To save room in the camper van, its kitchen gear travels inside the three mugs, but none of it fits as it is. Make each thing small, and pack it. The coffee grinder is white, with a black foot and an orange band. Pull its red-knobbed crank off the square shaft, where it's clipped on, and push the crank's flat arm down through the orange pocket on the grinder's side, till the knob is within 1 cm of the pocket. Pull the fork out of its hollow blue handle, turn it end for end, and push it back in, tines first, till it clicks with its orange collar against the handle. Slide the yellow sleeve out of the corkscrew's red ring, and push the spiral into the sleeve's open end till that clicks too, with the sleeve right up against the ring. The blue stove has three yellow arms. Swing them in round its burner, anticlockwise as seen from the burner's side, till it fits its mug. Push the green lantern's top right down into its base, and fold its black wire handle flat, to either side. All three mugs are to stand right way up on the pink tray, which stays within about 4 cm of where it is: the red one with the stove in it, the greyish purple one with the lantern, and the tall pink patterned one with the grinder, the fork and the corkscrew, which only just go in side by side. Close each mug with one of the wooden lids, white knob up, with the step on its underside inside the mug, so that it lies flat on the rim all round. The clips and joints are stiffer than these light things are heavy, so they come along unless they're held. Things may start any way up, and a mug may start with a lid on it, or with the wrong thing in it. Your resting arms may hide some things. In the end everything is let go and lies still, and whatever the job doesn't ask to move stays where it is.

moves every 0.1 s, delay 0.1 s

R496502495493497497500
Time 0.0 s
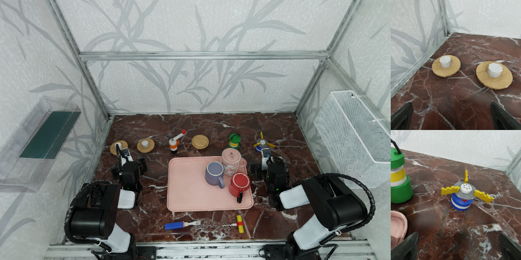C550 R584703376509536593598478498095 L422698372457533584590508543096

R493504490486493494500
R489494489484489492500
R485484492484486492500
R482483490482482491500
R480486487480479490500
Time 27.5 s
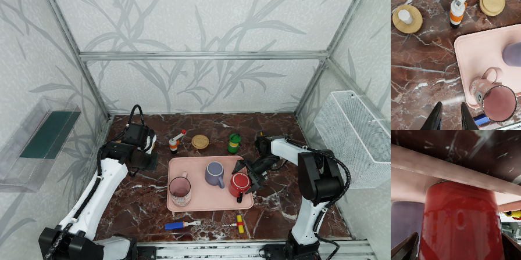C550 R549705345436571470543501410095 L459670351514591540598492482024

hold
R500500500500500500460 L500500500500500500506
R500500500500500500460 L500500500500500500506
R500500500500500500460
R500500500500500500460
R500500500500500500460
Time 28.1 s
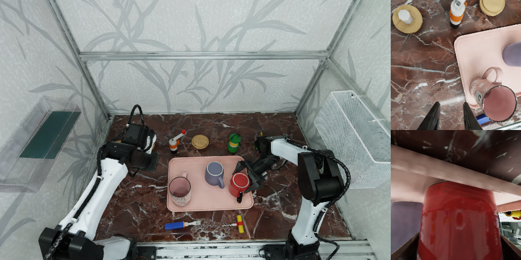C550 R549705344436571470543501410085 L459670351514591540598492482029

hold
R501484495497500500490 L515490496496493492500
R502467490495500499490 L530480491491486485500
R501450498511492502490 L545463491488481477500
R498436509528484505490 L553452493486478472500
R494434514545475508490 L556447493481474468500
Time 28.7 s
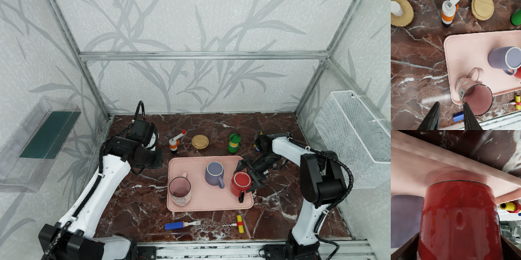C550 R549699344438573471546503411085 L467663350522590537598479494029

R491439514553469508490 L558447491475472466500
R489450513557466506490 L562449494471472464500
R487457517561465505490 L565452498468473463500
R485462521565465503490 L563475503470478469500
R484464523567466502490 L561497507473483474500
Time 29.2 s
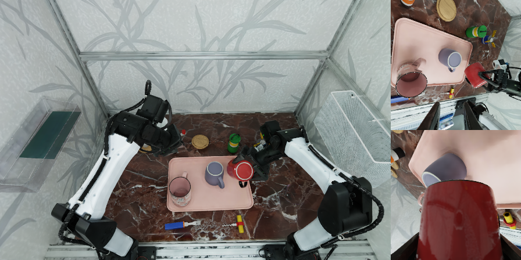C550 R547679346439579498570553452085 L491641351549583528577444531029

R482463527570467501490 L549518504479490484500
R480459532573468500490 L539525505487494490500
R479456534576470499490 L525517505493497494500
R477451536579472499490 L516507506497498496500
R476447536582475498490 L510498506500499496500
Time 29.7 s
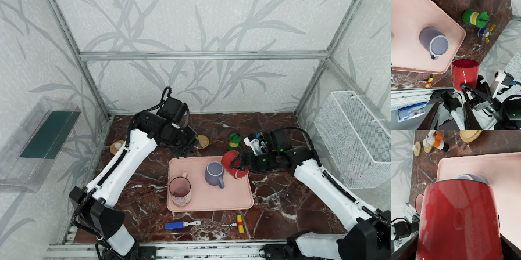C550 R543673347435572524576562518085 L505648351558580516564443551029

R476441535584477498490 L508498505500500497500
R476437533582481499490 L507499503
R477433532581485500490 L506499502
R478435529576489501490 L506499502
R479436525571492502490 L504499502
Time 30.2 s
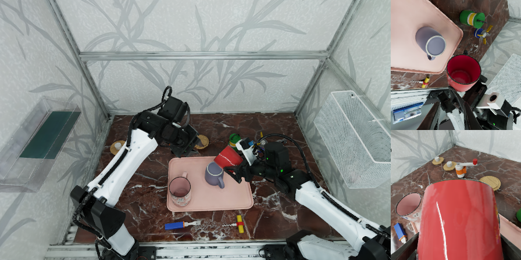C550 R535671352426545550562516577085 L506648353559579516562442553029

R481439522563494503490 L503498501
R482444520557496504490 L501497501
R485449519549498505490 L500496500
R487452517544500506490 L500497500
R491450514536501507490
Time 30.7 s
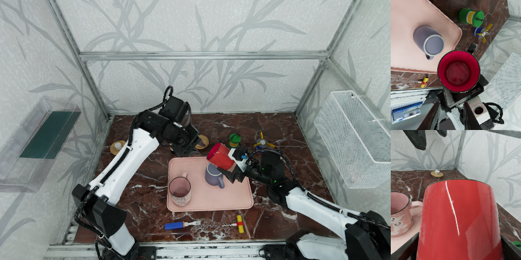C550 R529670357422523558552474581085 L507647353560578516562441552029

R495448511530501508490
R498448509525502508490
R499452508521502508490
R500457507518502508490
R500459507517502508490
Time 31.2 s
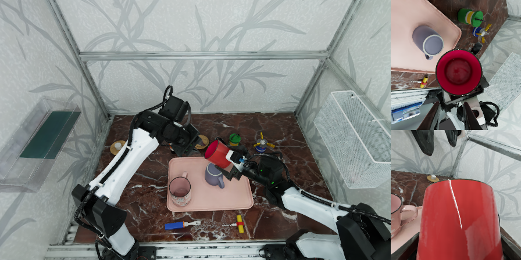C550 R527667358421515559551463577085 L507647353561578516562441552029

R499461506516501508490
R499464505514501507490
R499470504512501506490
R500475504509501505490
R499480503507500504490
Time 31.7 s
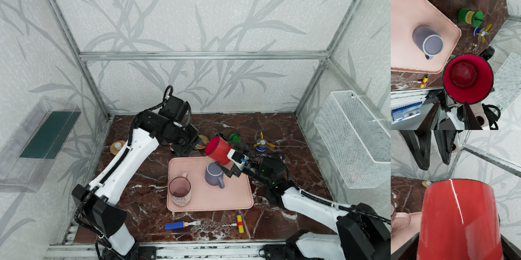C550 R527661359421506561554458573085 L507647353561578516562441552029

R499486502505500503490
R500493501
hold
R500502500
R500503500
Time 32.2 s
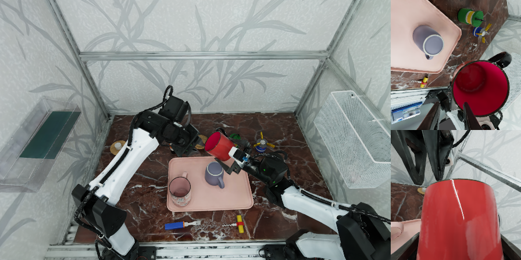C550 R527656360421499562555455570085 L507647353561578516562441552029

R500504500
R500503500
R500503500
R500503500
R501503500
R501503500
R500503500
R500503499 L506505504503499500500
R500502499 L512510506504499501500
R501503500 L512511507504499501500
R500502500 L509512507503498501500
L506513509
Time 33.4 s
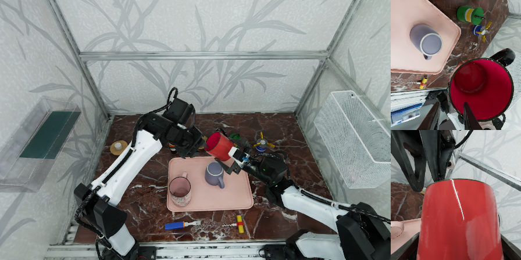C550 R527657360421500562555455570085 L510649353561578517563441550029

L506515507
L506514506501499501500
L505511506
L505511506
L505514506
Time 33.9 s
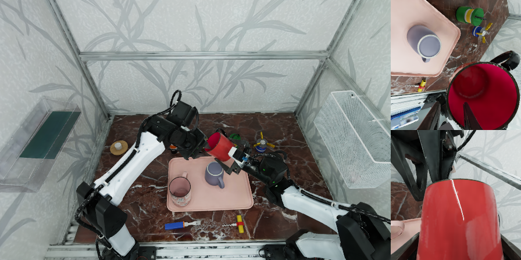C550 R527657360421500562555455571085 L512652353560578518562440550029

L505516505499499501500
L504514505
L503511505
L502510505
L501510504
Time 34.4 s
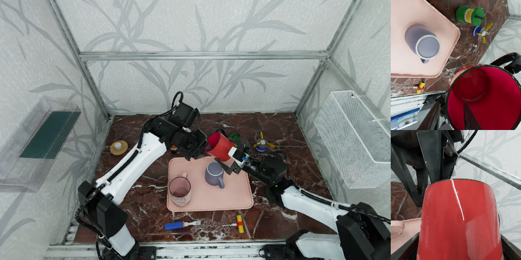C550 R527657360421500562555455571085 L514653354561577518562440550029

L501511504
L501511504
L501509504
L500505503
hold
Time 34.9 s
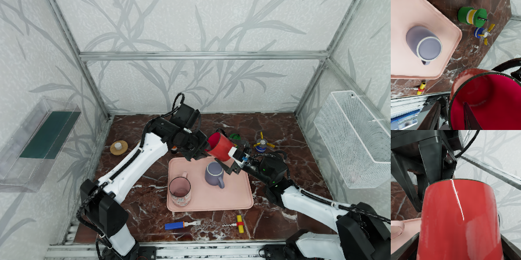C550 R527657360421500562555455571085 L514655354560578517562441551029

hold
hold
L499499499500500500471
L499499499500500500471
L499500499500500500488
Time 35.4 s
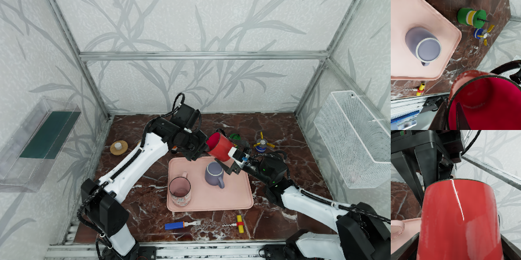C550 R527657360421500561554453570085 L514656355560578518561441553010

R501500500496500503490 L500498500503503501492
R501501500495500503490 L500498500504504501493
R501501500495500503490 L500498500504504501493
R500501499495500503490 L500498500504504501493
R500501499495500503490 L500498500504504501493
R500501500495500503490 L500498500504504501493
R501501500495500503490 L500498500504504501493
R500501500495500503490 L500498500504504501493
R500500500496500503490 L500498500504504501493
R500500500496500503490 L501498501504504500493
R500500500496500503490 L501497501504504500493
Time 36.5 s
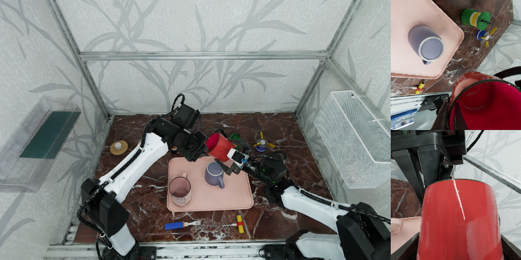C550 R526657360421500561553451569085 L514656355559579517560443556008

R500500500496500503490 L501497501503504500493
R500499500497500503490 L501498501503503500493
R501499500497500503490 L501497501503502500493
R501499500497500502490 L501498501502502500492
R501499500497500502490 L501498501
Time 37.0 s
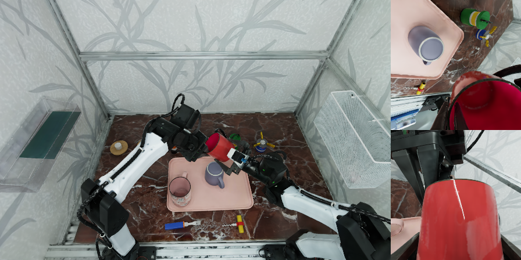C550 R526657360421501561553452570085 L514656355559579517561443554008

R501499500497500502514 L501497501
R501499500497500502511 L501498501
R501500500497500502510 L501498501
R500503501505500495500 L502498500495494497495
R500504502509501492500 L501498499491490496495
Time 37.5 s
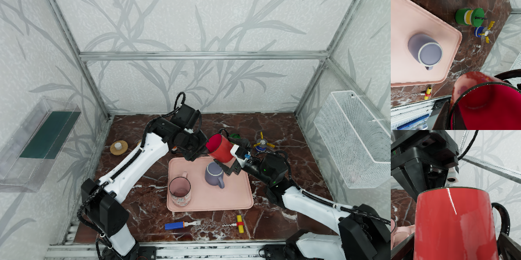C550 R526656359420500560557466575095 L514657355558579519569440540006

R500504502510501491500 L501498499490489496495
R510508491509499490500 L501498498490489496495
R520512480507498489500 L501498498490489496495
R535521473501501488500 L501498499491490496495
R544532470495505487500 L500500499492491497495
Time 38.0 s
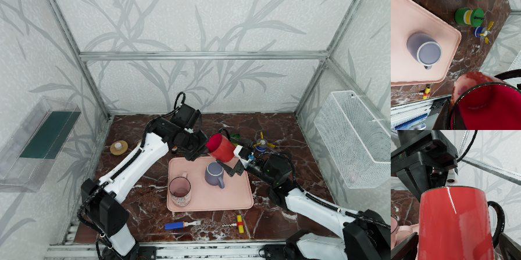C550 R530654357420498560557465574095 L514656355558579519568440543006

R542538474488509485500 L500500500493493497495
R536545477481511484500 L501499500495494497495
R534547481475514484500 L502498501497496497495
R538551485470517484500 L503498501499498498495
R544547489466522484500 L503498502
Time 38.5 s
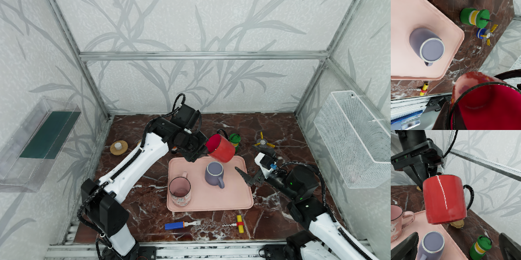C550 R546652348429504570566469569095 L513657354558580517564442550006

R550542489464524485500 L502498502
R555543489460527486500 L485493497503502508495
R560545487456530487500 L468488491504505516495
R564542488454531488500 L485492489514512526495
R566538489453531489500 L506502489522519534495
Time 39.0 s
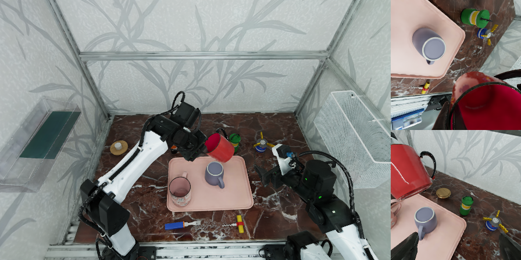C550 R567653346459537584588491546095 L511653353555582518567444549006

R569535493456529491500 L532530485524524539495
R567531493459526492500 L545552481523527541495
R560529489465519494500 L539565485522525540495
R551526486471512495500 L533565493523523537495
R529525483478503496500 L526560499523520531495
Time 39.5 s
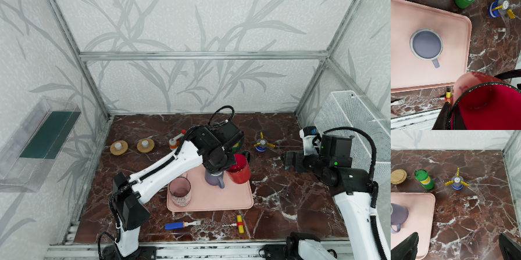C550 R596656350497571570600503501095 L531666342529593523594468508006

R508520483485495496500 L522558502523519528495
R494516486489489495500 L509554505520515523495
R493515488491488495500 L499552506517511520495
R493513490492488495500 L490534509513506515495
R493513491493488495500 L488516512511503511495
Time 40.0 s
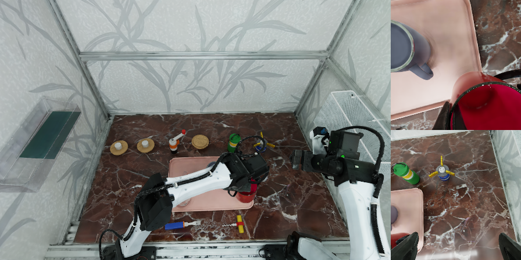C550 R603659347503578562599504491095 L541689337513594532598492482006

R494511493494489495500 L489503513510501508495
R495509496496490496500 L488500512509500508495
R496507498497492497500 L485501509507500508495
R497505499498494498500 L484501509506499509495
R498504499499496498500 L485502507506499508495
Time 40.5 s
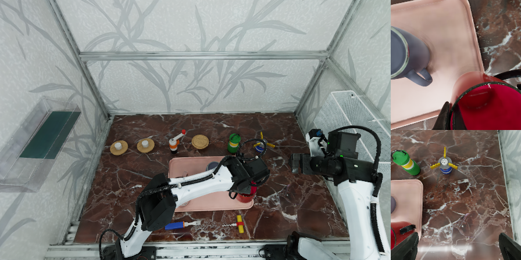C550 R602661345501581558600501498095 L542691338512592536598495479006

R499503500 L487502505505499507495
R500502500 L490502504503499505495
L493500502502500503495
L497499501
hold
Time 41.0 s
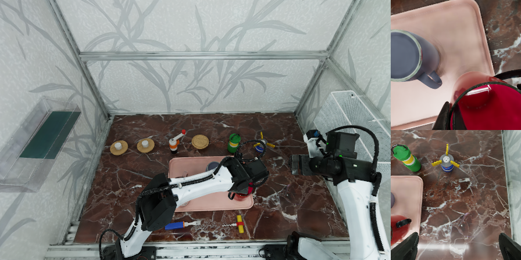C550 R601662345500582557600499502095 L539692340506591540598502480006

hold
L501498499
L501498499
L501498500
L501497500
L501497500
L501497500
L501498500
L501498501498498500495
L501498501497497501495
L501498502496495501495
L502501503495494501495
L500508503495494502495
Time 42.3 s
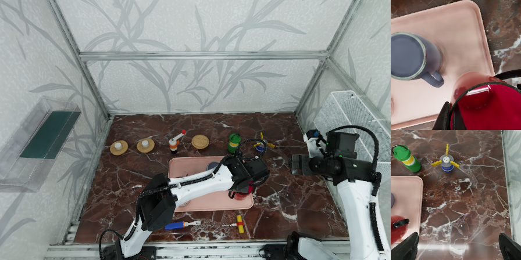C550 R601662345500582558600499502095 L539689340506591540598503481006

L498512501495496503495
L498518499495497503495
L500521499496498502495
L501524499496498501495
L501526499496498501495
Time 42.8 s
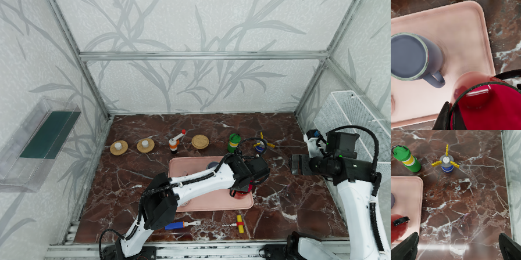C550 R601661345500582558600499501095 L538690341503592540598504483006

L500526499496498501495
L502522500496498500495
L502521500496498500495
L502521500497498500495
L501523500497498501495
